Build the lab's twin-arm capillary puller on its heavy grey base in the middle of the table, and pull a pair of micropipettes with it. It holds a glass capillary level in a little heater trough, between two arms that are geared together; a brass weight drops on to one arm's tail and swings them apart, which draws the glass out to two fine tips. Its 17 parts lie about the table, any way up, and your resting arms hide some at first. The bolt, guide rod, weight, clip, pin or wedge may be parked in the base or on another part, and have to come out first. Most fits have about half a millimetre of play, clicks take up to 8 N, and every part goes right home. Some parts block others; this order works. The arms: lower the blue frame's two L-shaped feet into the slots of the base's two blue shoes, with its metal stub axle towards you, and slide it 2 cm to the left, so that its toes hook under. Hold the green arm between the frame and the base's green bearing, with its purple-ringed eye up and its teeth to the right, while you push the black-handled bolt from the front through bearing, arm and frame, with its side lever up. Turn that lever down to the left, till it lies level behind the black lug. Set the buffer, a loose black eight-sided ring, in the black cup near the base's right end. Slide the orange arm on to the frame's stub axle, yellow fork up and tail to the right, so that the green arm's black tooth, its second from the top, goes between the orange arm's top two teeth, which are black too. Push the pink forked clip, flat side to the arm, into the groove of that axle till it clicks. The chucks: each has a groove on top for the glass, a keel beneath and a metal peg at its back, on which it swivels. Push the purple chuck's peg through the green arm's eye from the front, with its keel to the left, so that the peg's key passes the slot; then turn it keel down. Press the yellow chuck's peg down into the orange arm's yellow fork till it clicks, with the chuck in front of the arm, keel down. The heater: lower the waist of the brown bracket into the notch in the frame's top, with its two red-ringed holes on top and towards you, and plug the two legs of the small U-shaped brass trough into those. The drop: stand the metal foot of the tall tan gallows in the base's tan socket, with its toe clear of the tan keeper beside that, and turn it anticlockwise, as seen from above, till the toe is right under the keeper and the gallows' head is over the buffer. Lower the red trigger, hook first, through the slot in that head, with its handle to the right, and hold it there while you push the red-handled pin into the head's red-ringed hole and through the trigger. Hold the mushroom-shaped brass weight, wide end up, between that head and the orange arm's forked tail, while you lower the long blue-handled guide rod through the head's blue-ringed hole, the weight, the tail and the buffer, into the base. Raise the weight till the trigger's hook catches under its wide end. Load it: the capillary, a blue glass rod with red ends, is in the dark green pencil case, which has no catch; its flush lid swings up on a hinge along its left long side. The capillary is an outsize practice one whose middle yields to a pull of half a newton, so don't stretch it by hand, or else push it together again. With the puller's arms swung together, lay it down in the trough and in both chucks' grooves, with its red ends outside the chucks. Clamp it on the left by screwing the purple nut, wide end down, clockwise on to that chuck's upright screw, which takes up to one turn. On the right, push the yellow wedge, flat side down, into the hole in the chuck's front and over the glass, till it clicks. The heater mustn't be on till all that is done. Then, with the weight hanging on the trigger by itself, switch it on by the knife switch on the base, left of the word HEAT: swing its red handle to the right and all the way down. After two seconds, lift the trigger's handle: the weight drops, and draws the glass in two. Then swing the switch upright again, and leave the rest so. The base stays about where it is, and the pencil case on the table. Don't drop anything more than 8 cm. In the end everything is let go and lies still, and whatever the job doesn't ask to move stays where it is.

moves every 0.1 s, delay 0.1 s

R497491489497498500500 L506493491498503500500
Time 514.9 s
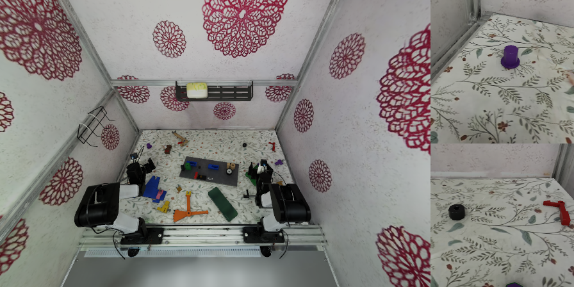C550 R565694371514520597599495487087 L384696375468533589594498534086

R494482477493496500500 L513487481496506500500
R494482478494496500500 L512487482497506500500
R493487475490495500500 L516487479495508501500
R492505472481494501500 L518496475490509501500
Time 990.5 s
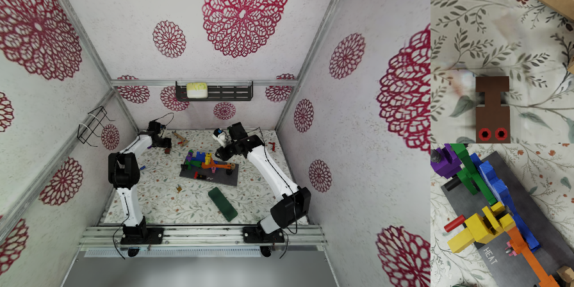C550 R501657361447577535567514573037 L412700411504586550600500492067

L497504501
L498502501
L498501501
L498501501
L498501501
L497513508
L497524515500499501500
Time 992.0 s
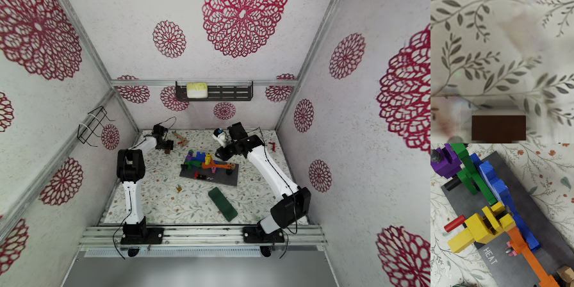C550 R501657361447577535567514573037 L411715419503587549600500494067

L499509511
L499507509
L499506509
L499506510
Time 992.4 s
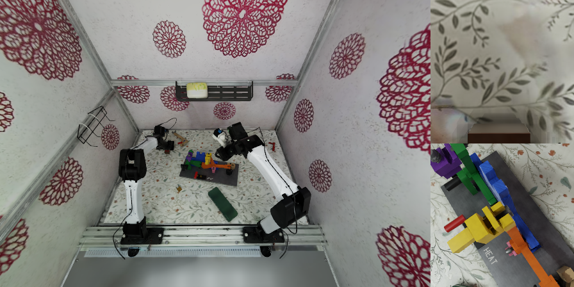C550 R501657361447577535567514573037 L411719420503587548600500494067

L499506510
L499505508
L499503505
L499501505
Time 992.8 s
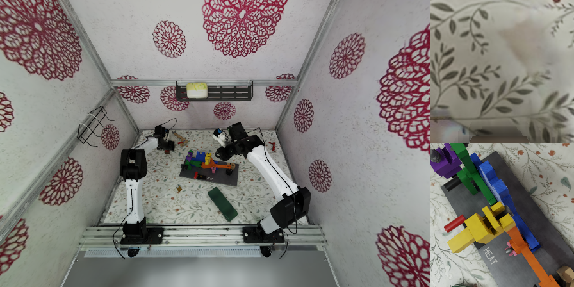C550 R501657361447577535567514573037 L411720422503587549600500494067

L499501504
L499501504
L499501504
L499501504
L499501504
L499501504
L499501503
hold
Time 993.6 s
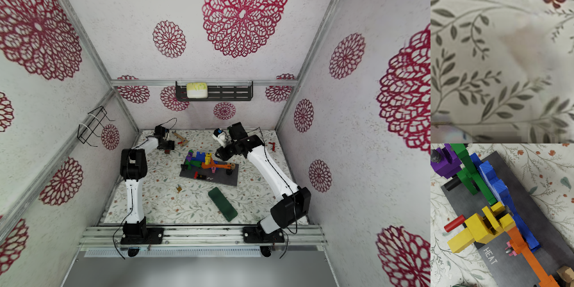C550 R501657361447577535567514573037 L411720423503587550600500494067

hold
hold
L500501500500500501460
L500501500500500501460
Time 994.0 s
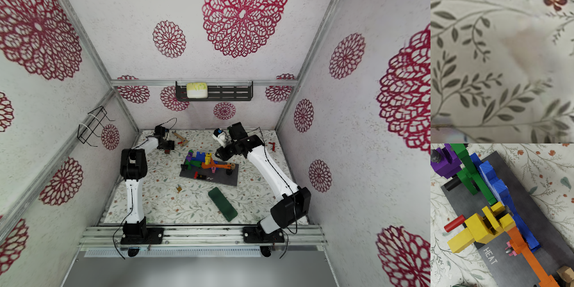C550 R501657361447577535567514573037 L411720423503587550600500494049

L500501500500500501460
L500501499500500500467
L500501499500500500468
L500501499500500500468
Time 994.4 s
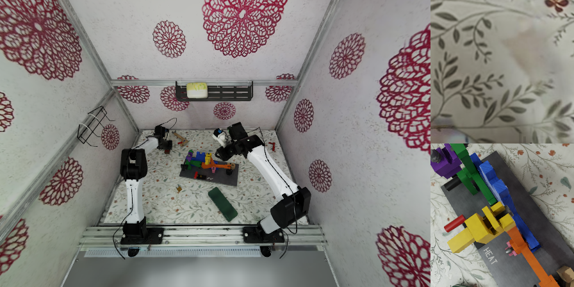C550 R501657361447577535567514573037 L410720423502586550600501495034

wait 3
L500501499
L500502498
L500502498
L500502498
L500502498
L500502498
L500502498
L500502498
L500502498
L500502498
L500502498
L500502498
L500502498
L500502498
L500501498
L500502498
L500502498
L501502498
L500502498
L500501498
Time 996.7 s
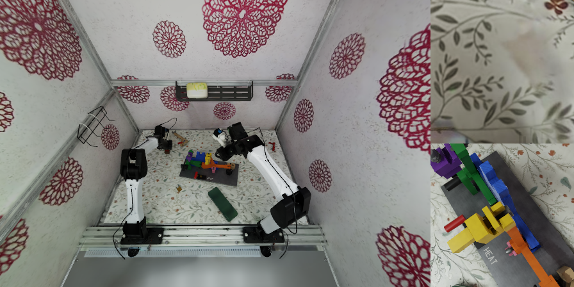C550 R501657361447577535567514573037 L410720423502586551600501495034

L500501498
L500501498
R498499496500502504500 L501492491
R496498493500505509500 L501482484
R494496487501509515500 L504471478
R491489484502511520500 L508460476499500499490
R489482487504512522500 L515448479501499498490
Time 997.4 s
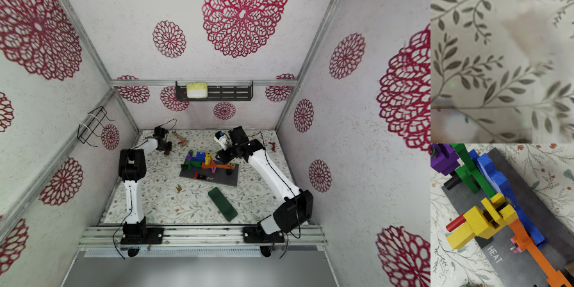C550 R502660359445575536571519568037 L410720419502587549600501495034

R486479490505511522500 L521438484504498497490
R485482492504510521500 L525435485506498496490
R487484493503510520500 L528438483505498495490
R488484493503510519500 L527443480504497495490
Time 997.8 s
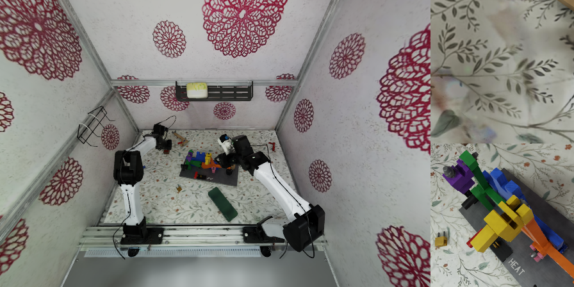C550 R501658354438564545574530560037 L415707414503587550600499496034

R489484494504510519500 L526445479503496495490
R492485497504508515500 L519456483503496496490
R494485498504509515500 L520456482503497496490
R494485498504510515500 L521455480503496496490
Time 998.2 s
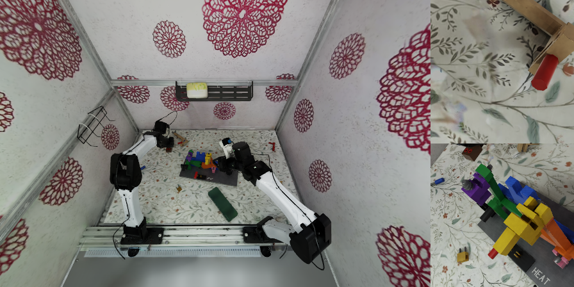C550 R498656351432554550573543553037 L423695409506585552600495498034

R493487494504510516500 L524450477503496495490
R495486496504509513500 L519454481504497496490
R496484498504510514500 L521452481504497495490
R496484498504511515500 L522453479504496495490
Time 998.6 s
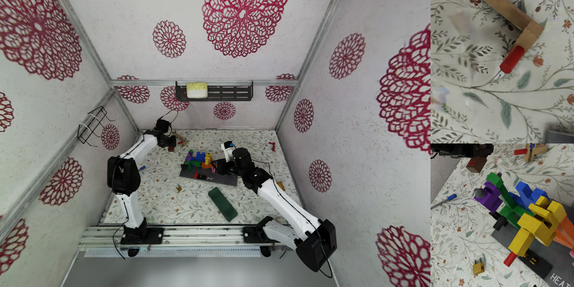C550 R496655348430546555572551548037 L429687404508584553600491500034

R496486495504511516500 L525450477504496495490
R498487497504510514500 L519452482505496496490
R498484498504511514500 L521449481506496495490
R498484498504512515500 L522448480507495495490
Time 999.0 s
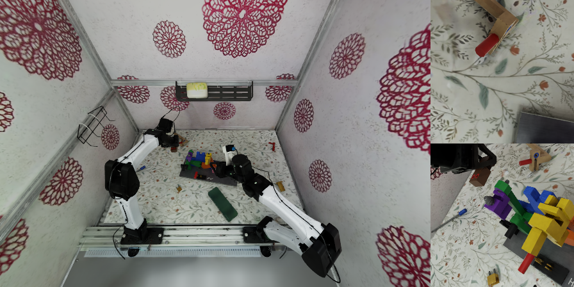C550 R495655346430539560569558543037 L436681399509585553599489502034

R497485495504512517500 L525445477507495494490
R500486498504511514500 L519449482507496495490
R501485499504511515500 L522449481507496494490
R501483498504512516500 L523451478506495494490
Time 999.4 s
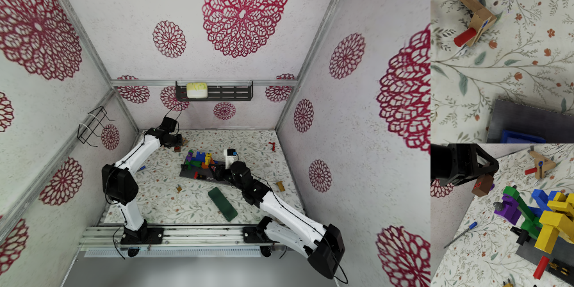C550 R494654343431530566565566538037 L444672393511583555599485504034

R500485495504513518500 L525450474506494493490
R501485497504511515500 L520454478506495494490
R503484499504512516500 L521453477507495493490
R503484498503513517500 L522454475507494493490
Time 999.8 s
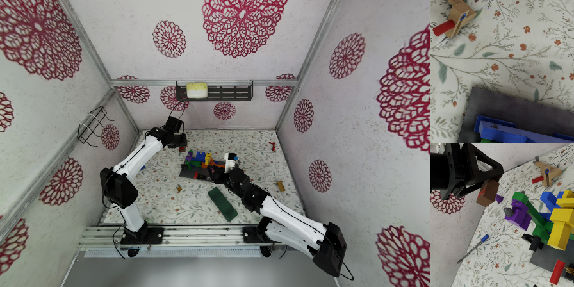C550 R492653341433523571561572534037 L452666388512582556598481506034

R502485494503513518500 L525454472507493493490
R504486497503512515500 L520457477507495494490
R506485499503513516500 L521459476507495493490
R506485498503514517500 L521461474507493492490
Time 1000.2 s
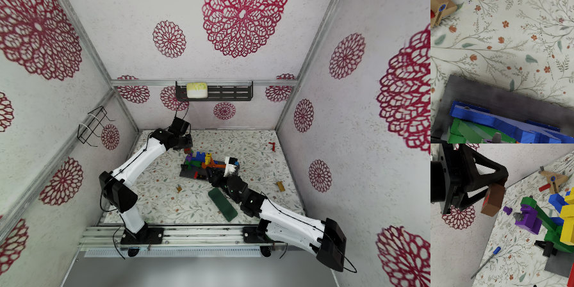C550 R491652338437515576555578530037 L461660381514580558597477508034

R503487494502514518500 L524460471507492492490
R504489497502512515500 L520462475507494493490
R506490499501512514500 L518463477508494492490
R507492500501512514500 L513467479507493492490
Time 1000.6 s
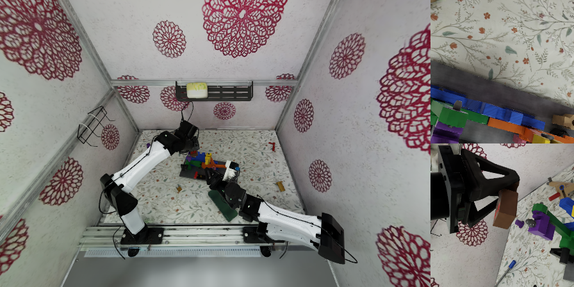C550 R490650336442507581547584527037 L470657374516578560596473511034

R506493497501510513500 L512469479507493493490
R505495498501509511500 L512471480506494493490
R506494499501508510500 L510472482506495494490
R505495499501507509500 L505473486506495494490
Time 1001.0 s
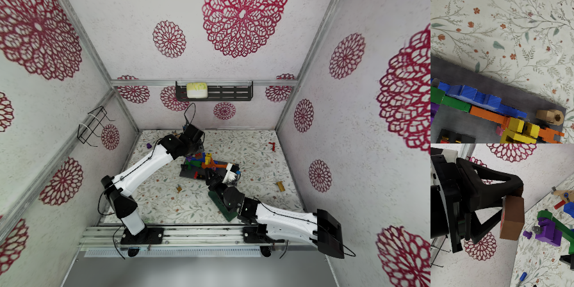C550 R490649334447501585541588524037 L476655369516576563594469514034

R505497499501506507500 L502472489506495494490
R504498498501506506500 L501473490506496495490
R504498498500505505500 L501473490506497495490
R504499498500505505500 L502473490506497495490
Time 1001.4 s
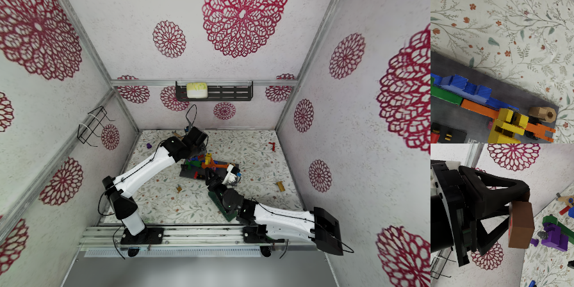C550 R490648334451497587537590524037 L479655367515575564593467516034

R504500499500504504500 L503474489506497495490
R503500499500504504500 L501474491506498495490
R503501499500503502500 L499474493505498495490
R503501499 L496475495505498496490
